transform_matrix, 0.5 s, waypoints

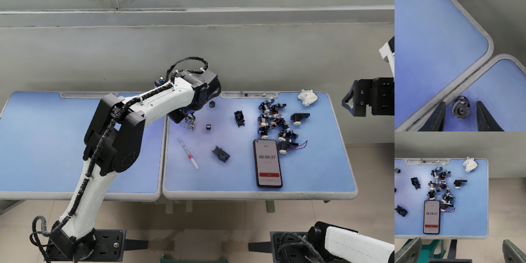R 275 -360 300, 47 -2 -88, -1 -100 1, 94. L 433 91 13, 35 42 -83, 77 -64 0, 36. Camera 2 -1 703, 45 1 -89, 1 -100 0
right matrix: 0.885 -0.015 0.466 0.275 -0.009 -1.000 -0.015 -0.360 0.466 0.009 -0.885 0.300; gripper: 0.094
left matrix: 0.537 0.765 0.355 0.433 0.636 -0.644 0.425 0.091 0.554 -0.002 -0.833 0.013; gripper: 0.036

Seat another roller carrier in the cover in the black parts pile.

right matrix: 0.885 -0.015 0.466 0.275 -0.009 -1.000 -0.015 -0.360 0.466 0.009 -0.885 0.301
left matrix: 0.540 0.763 0.355 0.433 0.634 -0.646 0.425 0.091 0.554 -0.004 -0.833 0.012; gripper: 0.013
